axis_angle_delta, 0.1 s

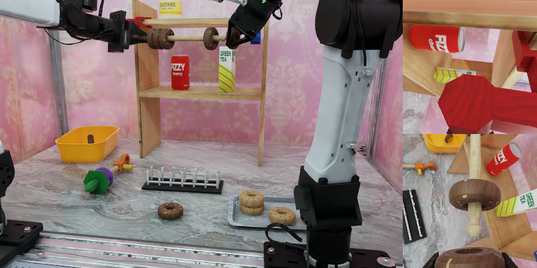R 325 -132 379, 56 55 -62, 82 -29 49, 55. L 427 124 377, 76 -63 -16, 16 -7 99, 13. Camera -508 -185 358, 96 15 -25, 16 -99 0

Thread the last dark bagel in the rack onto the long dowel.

right position: 0.6 0.4 0.3; rotation: 0.19 -0.77 -0.61 1.7; gripper: 4.3
left position: 0.0 0.0 0.0; rotation: 0.87 0.47 -0.10 0.1; gripper: 0.0
